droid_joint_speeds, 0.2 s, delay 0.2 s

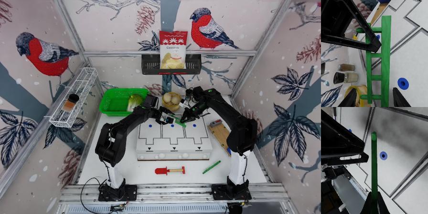R joints 21 117 112 -79 -40 1, 347 -61 197, -16 62 -76, 32 -70 -64, 7. L joints -24 107 81 -21 46 92, 385 4 184, 13 -84 -52, -66 32 -68, 51. Camera -113 78 878, 65 -1 -76, -1 -100 0

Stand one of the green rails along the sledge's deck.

[0.00, 0.00, 0.00, 0.00, 0.00, 0.00, 1.00, -0.01, 0.00, -0.02, 0.03, -0.01, -0.01, 0.44]
